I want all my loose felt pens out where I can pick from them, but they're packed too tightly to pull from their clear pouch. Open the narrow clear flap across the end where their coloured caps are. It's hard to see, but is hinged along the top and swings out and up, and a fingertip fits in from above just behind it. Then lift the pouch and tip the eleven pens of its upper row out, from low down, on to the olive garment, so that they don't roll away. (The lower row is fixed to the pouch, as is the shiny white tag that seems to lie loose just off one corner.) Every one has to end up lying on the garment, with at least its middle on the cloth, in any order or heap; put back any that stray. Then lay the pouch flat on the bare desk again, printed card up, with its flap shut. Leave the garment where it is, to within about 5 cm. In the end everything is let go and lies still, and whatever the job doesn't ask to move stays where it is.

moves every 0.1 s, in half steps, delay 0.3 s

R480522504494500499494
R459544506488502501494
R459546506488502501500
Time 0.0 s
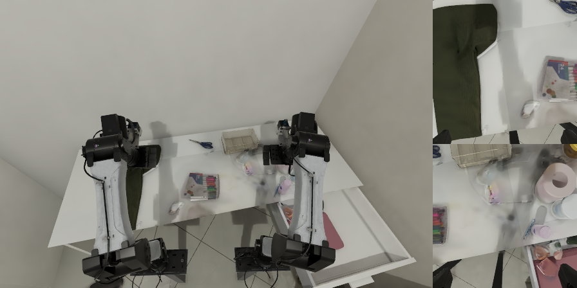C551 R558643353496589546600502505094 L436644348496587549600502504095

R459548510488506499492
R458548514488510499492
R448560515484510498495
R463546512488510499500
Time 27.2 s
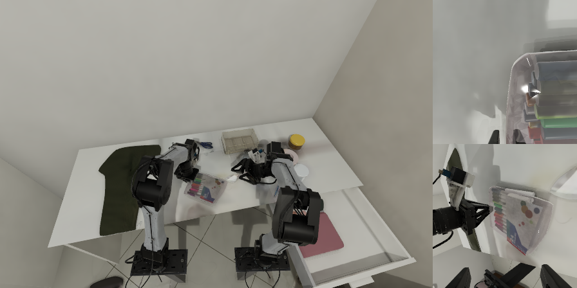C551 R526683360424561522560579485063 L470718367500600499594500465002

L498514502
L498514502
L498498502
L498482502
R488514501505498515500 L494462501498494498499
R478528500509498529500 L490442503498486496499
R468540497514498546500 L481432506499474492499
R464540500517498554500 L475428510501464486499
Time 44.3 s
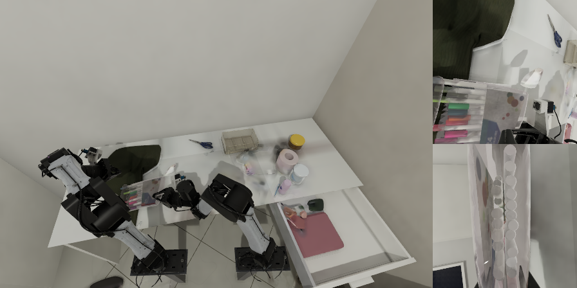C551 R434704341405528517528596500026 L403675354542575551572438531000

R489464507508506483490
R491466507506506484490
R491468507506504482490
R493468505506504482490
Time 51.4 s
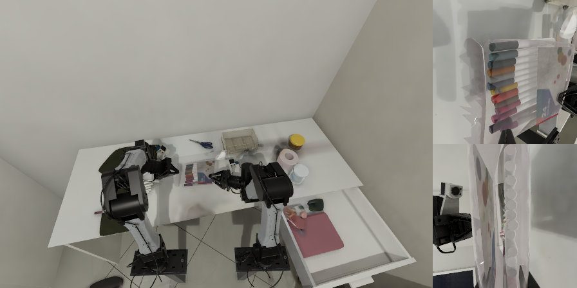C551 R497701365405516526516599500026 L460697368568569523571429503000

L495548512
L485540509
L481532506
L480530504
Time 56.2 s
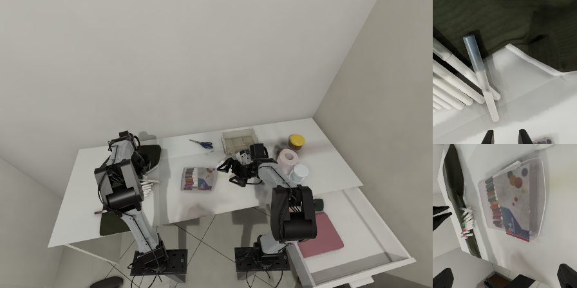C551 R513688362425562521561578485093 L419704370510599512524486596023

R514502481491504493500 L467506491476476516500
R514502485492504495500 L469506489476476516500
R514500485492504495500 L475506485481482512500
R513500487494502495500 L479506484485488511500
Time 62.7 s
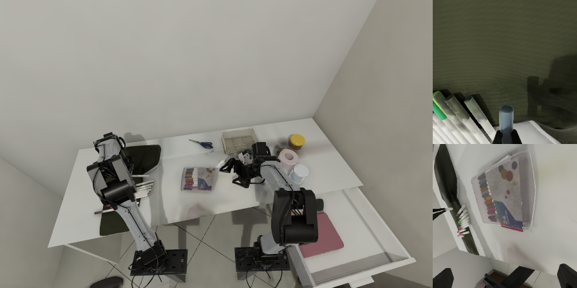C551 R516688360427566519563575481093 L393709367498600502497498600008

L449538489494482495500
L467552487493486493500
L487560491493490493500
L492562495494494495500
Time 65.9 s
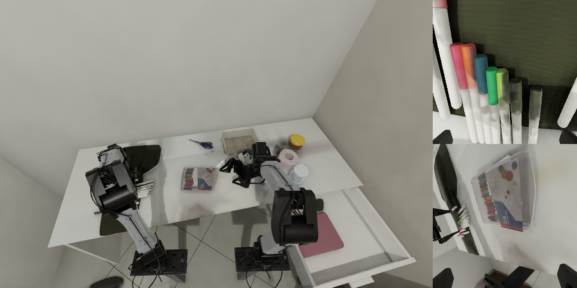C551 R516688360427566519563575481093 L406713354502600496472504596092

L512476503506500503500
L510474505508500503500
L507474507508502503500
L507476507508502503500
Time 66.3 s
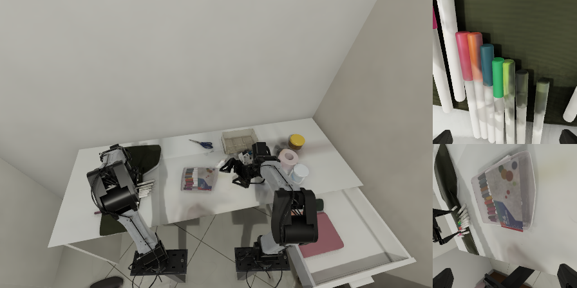C551 R516688360427566519563575481093 L408713353502600496471504595092

L507476507506504503500
L507476507506504503500
L505478507506502503500
L504486502
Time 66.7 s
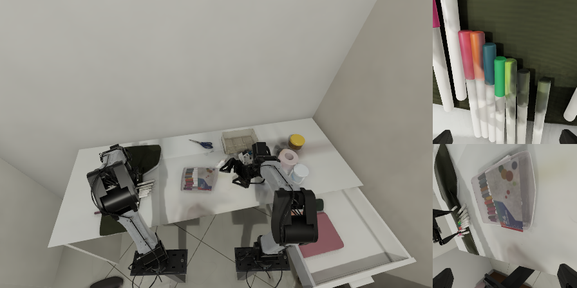C551 R516688360427566519563575481093 L408712353501600497470503595092

L502496498
hold
L502502498
L502502498
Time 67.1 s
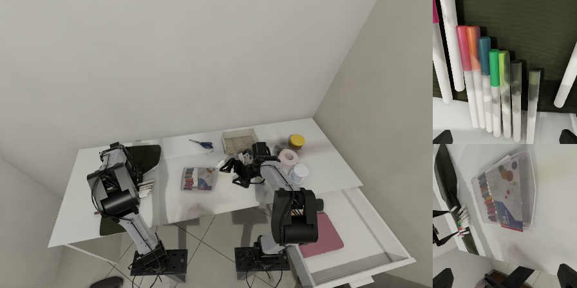C551 R516688360427566519563575481093 L409709354500600500471500596092

L502502498
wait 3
L500520498
L500538498
L500550500
L497552506
L493550511
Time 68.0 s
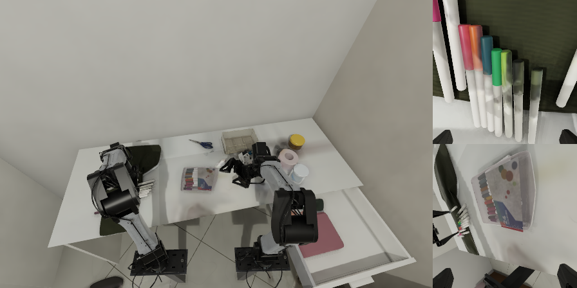C551 R516688360427566519563575481093 L410711353500600499471501596092

L493546511
L493532511
L495522510
L495516508502500500495
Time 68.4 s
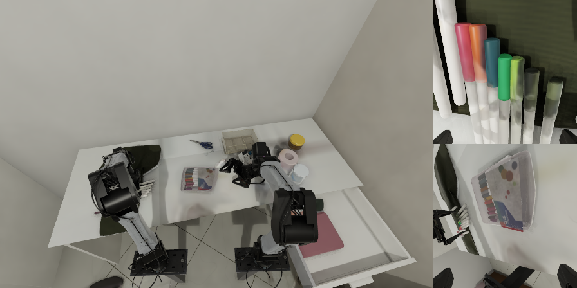C551 R516688360427566519563575481093 L410717353501600498471502596092

L495514506500500500495
L498514504500500500495
L498514504498500500495
L498512504500500500495
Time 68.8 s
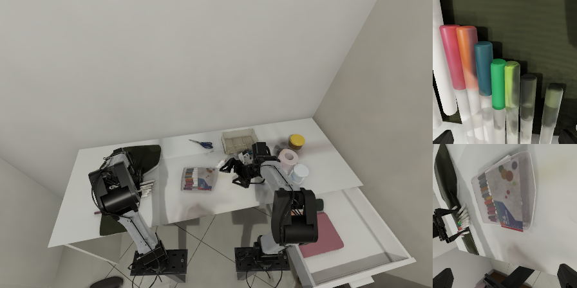C551 R516688360427566519563575481093 L410718353500600500471500596087

L498508502500500500495
L498502502500500500495
L498500500500500500495
L500500500500500500495
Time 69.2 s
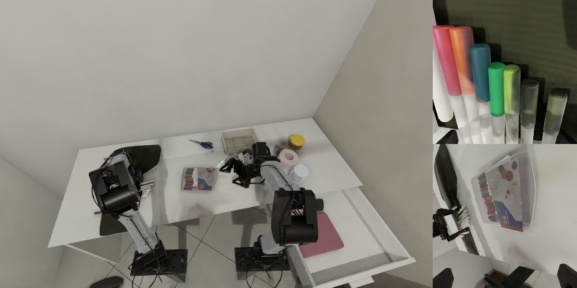C551 R516688360427566519563575481093 L409719354500600499471501596080

L498500500500500500495
L498500500500500500495
L500500500500500500495
L500500500500500500495
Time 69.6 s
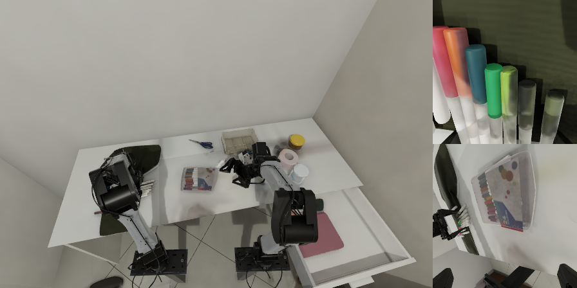C551 R516688360427566519563575481093 L409719354500600499471501596073

L500500500500500500495
L500500500500500500495
L500500500500500500495
L500500500500500500495
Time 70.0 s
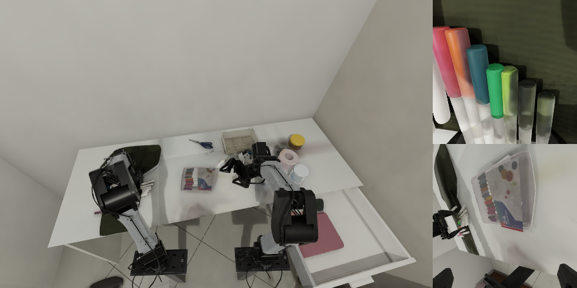C551 R516688360427566519563575481093 L409719354500600499471501596066

L500500500500500500495
L500500500500500500495
L500500500500500500495
L500500500500500500495
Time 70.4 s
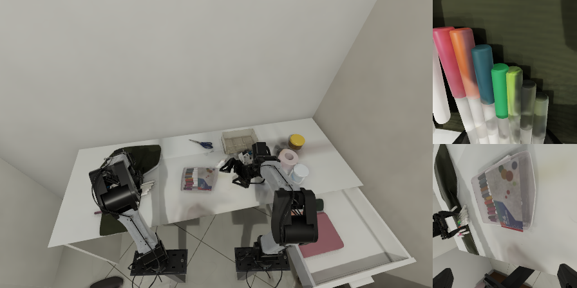C551 R516688360427566519563575481093 L409719354500600499471501596060

L500500500500500500495
L500498500500500500495
L500488500500500500509
L500478500
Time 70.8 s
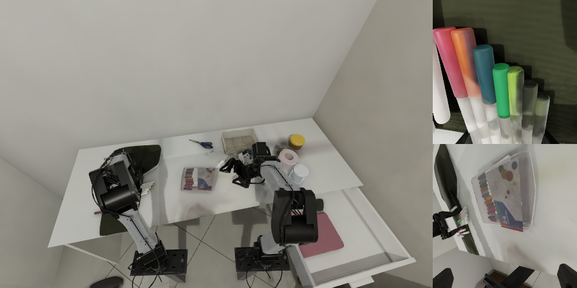C551 R516688360427566519563575481093 L409719354500600499471501596057

L500468500
L500460500
L498462504
L498466504
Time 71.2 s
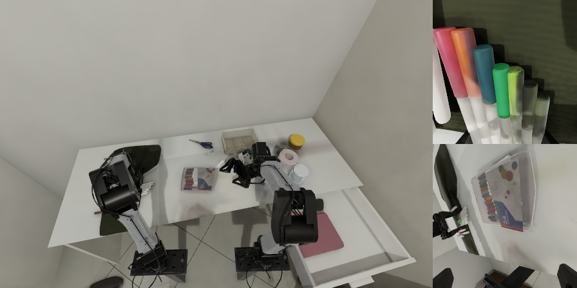C551 R516688360427566519563575481093 L410719353501600498471502596057

L498472504
L498472504
L497472506
L497472506
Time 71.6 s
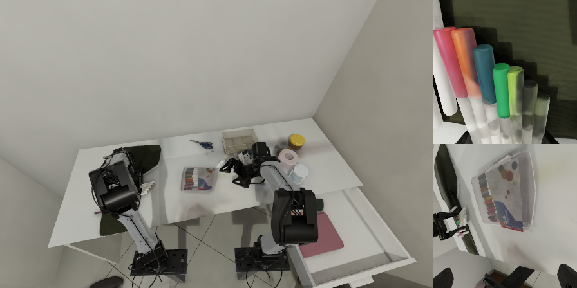C551 R516688360427566519563575481093 L410718353502600497471503596057

L497474508506500503500
L497482506
L498492502
hold
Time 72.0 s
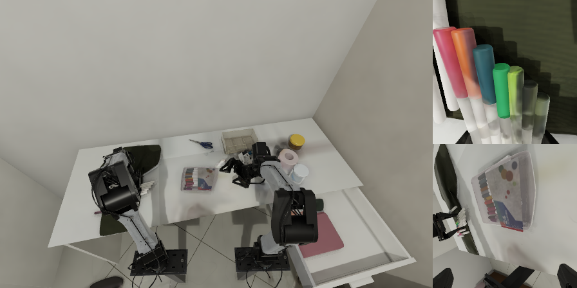C551 R516688360427566519563575481093 L409715354501600499471501596057

hold
hold
hold
L482502498500504500500
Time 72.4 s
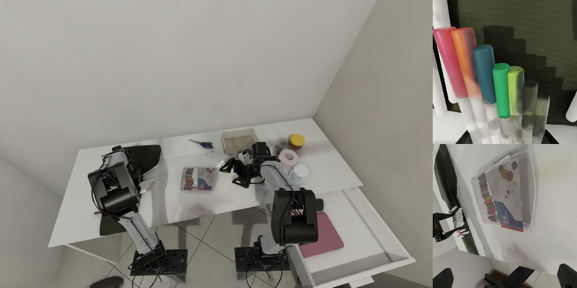C551 R516688360427566519563575481093 L409714354500600499471501596057

L464502496
L442504494500506500500
L429508489498508500500
L433522485494512499500
L443532484492512497500
L465540488492512497500
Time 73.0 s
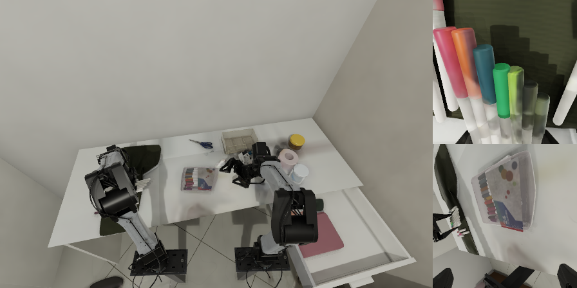C551 R516688360427566519563575481093 L402712354499600502471497596057

L483544492494510497500
L493536493496506500500
L494528497
L497526494496502500514
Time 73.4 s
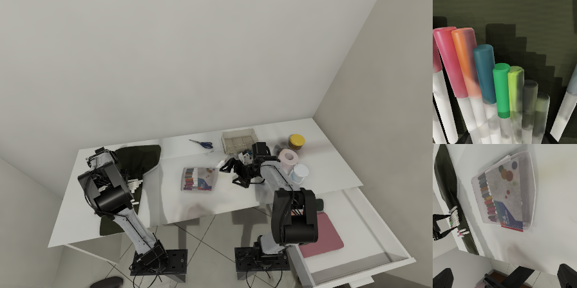C551 R516688360427566519563575481093 L395715353500600501475499597057

L499526492496502498510
L499526492494502497505
L499526490494502497500
L499524490
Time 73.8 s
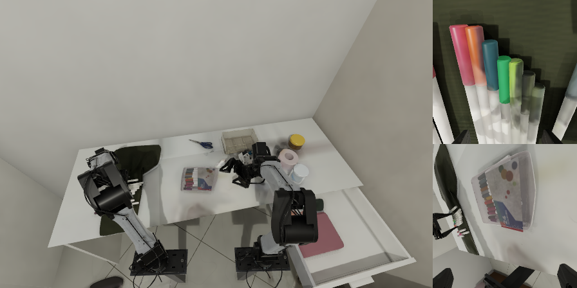C551 R516688360427566519563575481093 L395715353499600501476498597069

L499518492
L498510496
L500484498
L500462498
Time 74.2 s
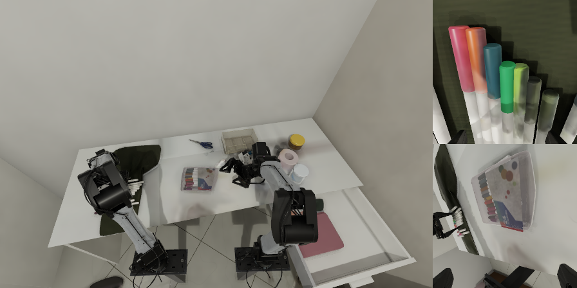C551 R516688360427566519563575481093 L395718353501600500477500597068

L500434498
L500408500502502502500
L508378497502510504511
L521356490504520504511
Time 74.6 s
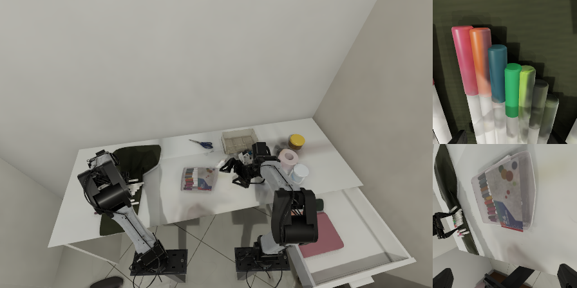C551 R516688360427566519563575481093 L395717352502600498477502597068

L532344485502526502516
L540344480500530502511
L542366480496528500512
L542390478494526497506
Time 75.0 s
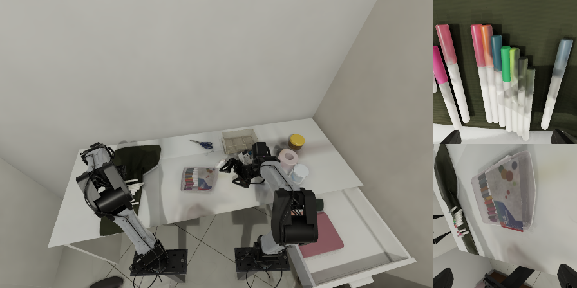C551 R516688360427566519563575481093 L395701352500600501482499598082

L532428477494518497500
L524454478496510500500
L518468484498506500500
L513470491
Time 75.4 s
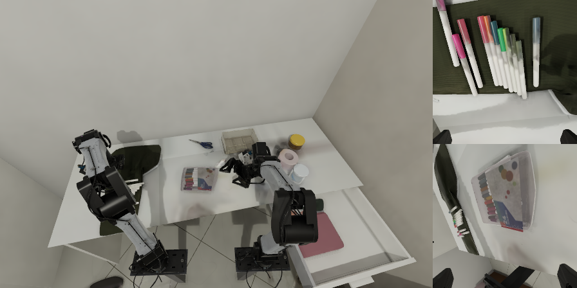C551 R516688360427566519563575481093 L399685352500600500494500600094

L511470495
L508470497504502504500
L506472501504502504500
L502480502
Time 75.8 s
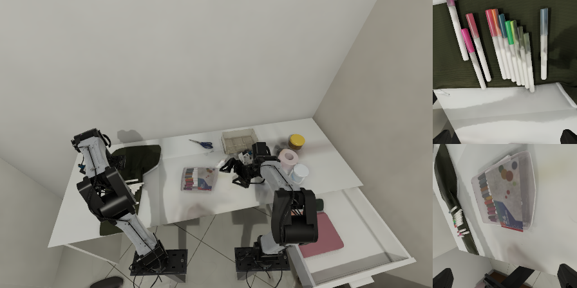C551 R516688360427566519563575481093 L400685350502600497496503600094

L498490502
hold
hold
hold
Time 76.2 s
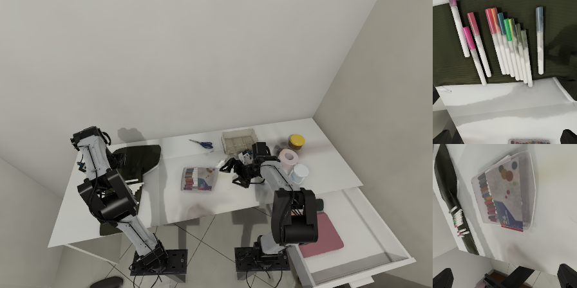C551 R516688360427566519563575481093 L401681350500600499497501600094

hold
hold
hold
hold
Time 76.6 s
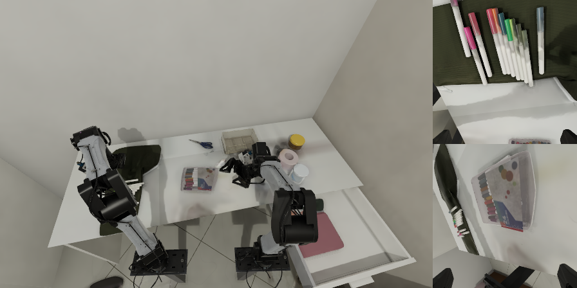C551 R516688360427566519563575481093 L401681350500600499497501600094

hold
hold
hold
hold
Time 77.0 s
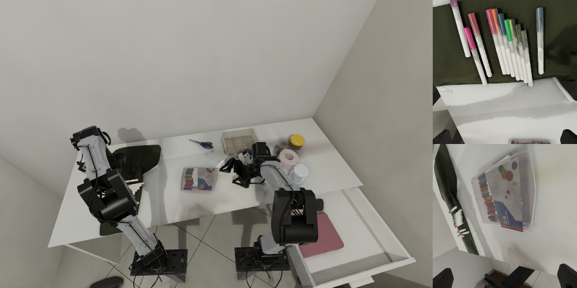C551 R516688360427566519563575481093 L401681350500600499497501600094

hold
hold
hold
hold
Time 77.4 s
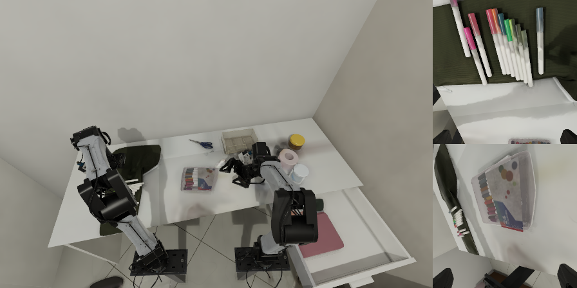C551 R516688360427566519563575481093 L401681350500600499497501600094

hold
hold
hold
hold
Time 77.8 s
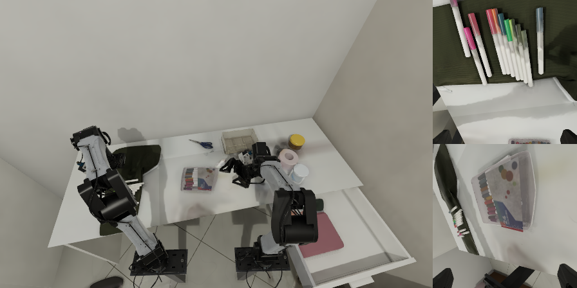C551 R516688360427566519563575481093 L401681350500600499497501600094

done
